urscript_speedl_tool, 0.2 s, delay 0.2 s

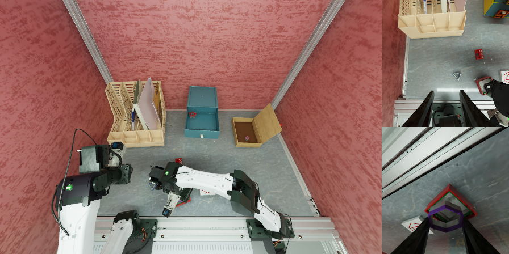R -40 745 177, 11 99 -4, -89 11 43, 54. L -263 565 224, 0 86 51, 100 0 1, 48. Camera 799, 1 78 63, 100 -1 0

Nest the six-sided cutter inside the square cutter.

speedl(in_tool([0.005, -0.001, 0.000, 0.00, 0.00, 0.00]), a=5) # right
rq_move(220) # right
speedl(in_tool([0.000, 0.000, 0.000, 0.00, 0.00, 0.00]), a=5) # left
rq_move(123) # left
